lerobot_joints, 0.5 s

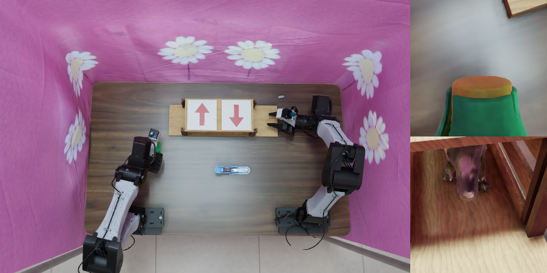R joints -7 115 60 -24 -65 -78, 366 -197 55, 19 90 -40, 98 -20 0, 36. L joints -13 64 34 -37 3 6, 233 248 64, 37 -14 -92, -33 -94 1, 45. Camera 82 57 1314, 17 0 -99, 0 -100 0
{"right_j1.pos": -6.8, "right_j2.pos": 114.8, "right_j3.pos": 60.3, "right_j4.pos": -24.5, "right_j5.pos": -65.4, "right_j6.pos": -78.1, "right_grip.pos": 39, "left_j1.pos": -13.0, "left_j2.pos": 63.6, "left_j3.pos": 33.9, "left_j4.pos": -37.2, "left_j5.pos": 3.3, "left_j6.pos": 5.6, "left_grip.pos": 47}

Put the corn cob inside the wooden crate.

{"right_j1.pos": -7.0, "right_j2.pos": 113.8, "right_j3.pos": 60.5, "right_j4.pos": -30.2, "right_j5.pos": -67.2, "right_j6.pos": -82.8, "right_grip.pos": 38, "left_j1.pos": -4.4, "left_j2.pos": 79.2, "left_j3.pos": 45.3, "left_j4.pos": -35.1, "left_j5.pos": 20.8, "left_j6.pos": 37.6, "left_grip.pos": 0}
